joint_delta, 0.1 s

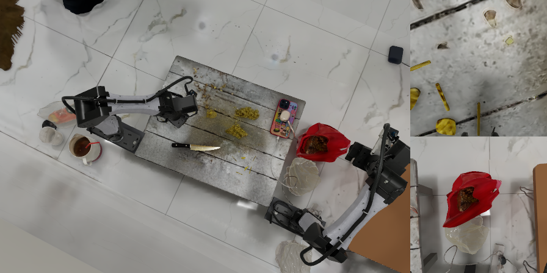R joints -12 78 100 -85 -6 -11, 275 -439 305, 46 2 -89, 2 -100 -2, 92. L joints -52 86 49 -47 -1 -36, 165 198 41, 10 -8 -99, -27 -96 5, 15. Camera -85 -43 1428, 16 8 -98, 44 -90 0

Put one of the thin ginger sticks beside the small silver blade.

L504504498508517506499
